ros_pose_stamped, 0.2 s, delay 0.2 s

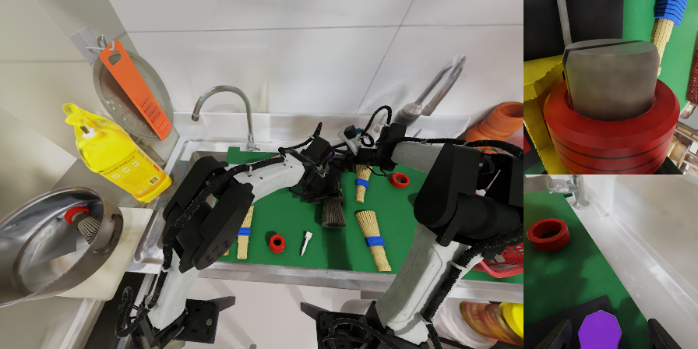R 513 -216 62, 44 79 -43, 88 -48 1, 60. L 336 -197 45, -8 -69 -72, -7 -72 69, 53. Camera 78 -2 556, 55 7 -83, 7 -100 -3
right_pose: {position: {x: 0.5126, y: -0.2164, z: 0.0621}, orientation: {x: -0.726, y: -0.433, z: -0.463, w: 0.269}}
right_gripper: {position: 0.0595}
left_pose: {position: {x: 0.3361, y: -0.1970, z: 0.0454}, orientation: {x: 0.926, y: -0.048, z: -0.026, w: 0.373}}
left_gripper: {position: 0.0533}

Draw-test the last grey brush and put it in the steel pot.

right_pose: {position: {x: 0.4920, y: -0.2403, z: 0.0977}, orientation: {x: -0.742, y: -0.419, z: -0.449, w: 0.267}}
right_gripper: {position: 0.0600}
left_pose: {position: {x: 0.3260, y: -0.1674, z: 0.1142}, orientation: {x: 0.943, y: -0.015, z: -0.009, w: 0.332}}
left_gripper: {position: 0.0117}
